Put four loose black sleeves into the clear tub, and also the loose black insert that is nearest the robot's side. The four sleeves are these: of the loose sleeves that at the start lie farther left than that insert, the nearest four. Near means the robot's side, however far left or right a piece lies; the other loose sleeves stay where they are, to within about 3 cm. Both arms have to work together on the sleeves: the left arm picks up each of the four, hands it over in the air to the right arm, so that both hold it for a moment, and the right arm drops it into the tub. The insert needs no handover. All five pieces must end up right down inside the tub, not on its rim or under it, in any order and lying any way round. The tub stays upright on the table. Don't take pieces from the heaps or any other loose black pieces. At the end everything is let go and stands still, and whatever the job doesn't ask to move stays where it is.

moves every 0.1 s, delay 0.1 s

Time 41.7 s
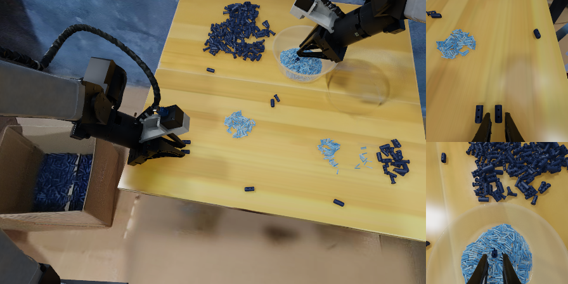C564 R547628370443578526542501591019 L482637313578563496496499400018

R500503497
R499501497
R498500498
R498499499
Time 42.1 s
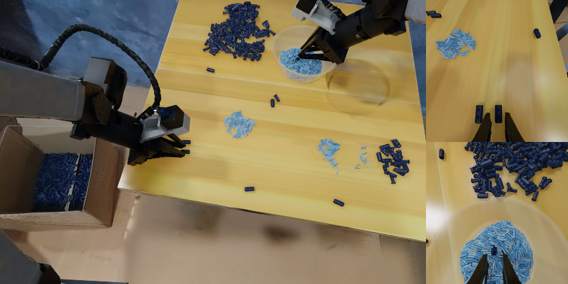C564 R548629370443578525543502590019 L482637313577563496496499400018

R498499499
R498498499
R498499499
R498499499
R498499499
R498498499
R498499499
R498492499 L500500501500500500495
R497486498 L500500500500500500495
R494473497501499503500 L500500499500500500492
R491459496502498505500 L500500498499500500493
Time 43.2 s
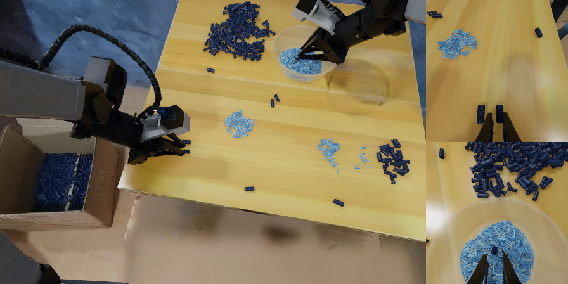C564 R548629369443578525543503590019 L482637314577563497496501400011

R483447492504495511500 L500500497498500500494
R476436489507492517500 L500500496497500500495
R478440490507492516500 L500500496497500500495
R471445485508491518500 L500500495497500500495
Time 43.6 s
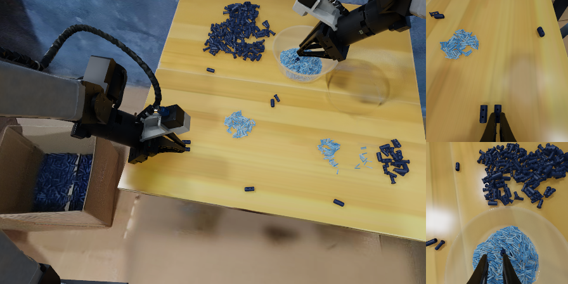C564 R544621367434572522538506592019 L482637314577564498496502400007

R465452481508490519500 L500500495497500500505
R470462483506492516500 L500500495
R464461484507491518500 L500498495
R457460482509490521500 L500494496
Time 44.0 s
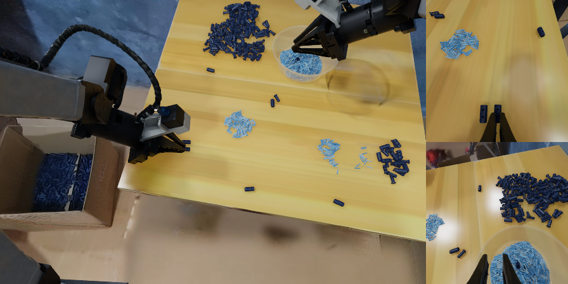C564 R538617363424562520531508595019 L482637314577564498496502400007

R463463484508492518500 L500494496
R461464485509491518500 L500486498
R460463487510491519500 L501478501499500497500
R459467485509491520500 L502465508499501493500
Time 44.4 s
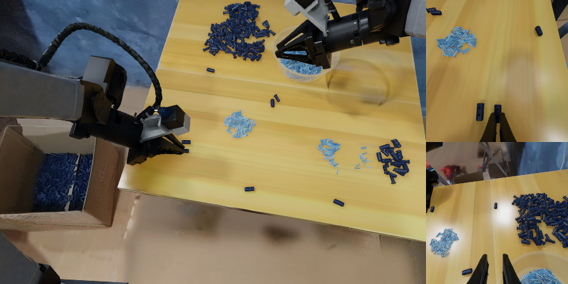C564 R528616358414549515523510597019 L481637313575566496496498400007

R458468484509491520500 L505453518501501489500
R463468488509492519500 L507447530503501485500
R468468492509493517500 L508445533503501482500
R474469494509494515500 L508449531501501481500
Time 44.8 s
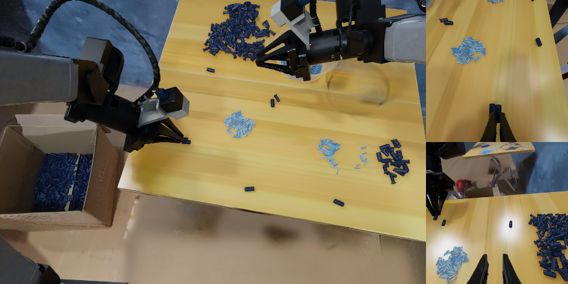C564 R518615353407535511515509598019 L482626320577563497497499400007

R475474494508494514500 L510457532500502480500
R475481493506494513500 L510464533498502480500
R476486493504494511500 L510468532498502480500
R476492493503495509500 L511468536499502480500
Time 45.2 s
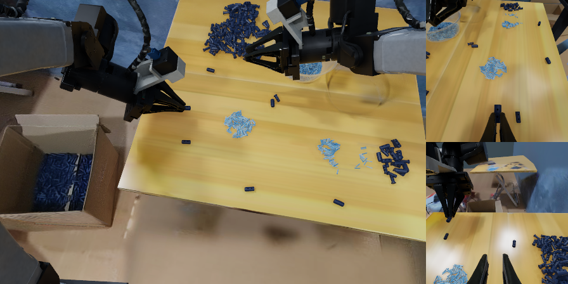C564 R512611352403523509510504599019 L484618331583555496496499400007

R477496493502496508500 L513470537500502481500
R479496493502496507500 L513472537500501482500
R480496494501497506500 L513477531500501485500
R481495495501498504500 L514480525499501487500
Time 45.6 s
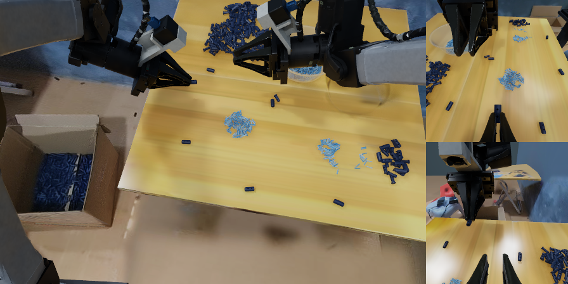C564 R507612351402517506506503600019 L487614342588548496496500400007

R483495496501499503500 L514482521499501489500
R484496497 L512484518499501490500
R488497498 L512485512499501490500
R490497500 L512487509499502490500
